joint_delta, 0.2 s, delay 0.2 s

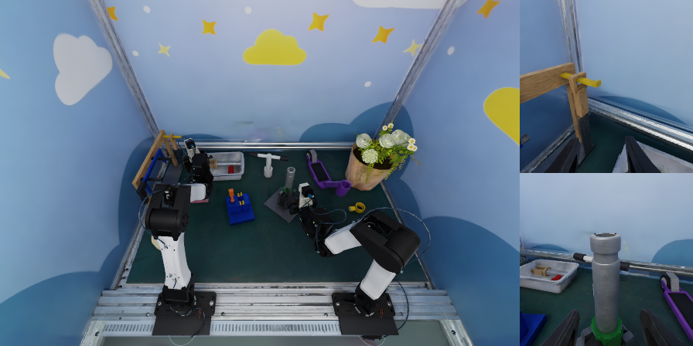R joints 39 100 26 78 22 -2, 366 -88 180, 96 29 7, 29 -96 0, 54. L joints -5 116 66 49 -37 -2, 553 362 206, 85 53 -1, 53 -85 2, 44. Camera -142 54 870, 65 0 -76, 0 -100 0

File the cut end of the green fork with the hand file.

R500500500500500500501 L533582596455448489501
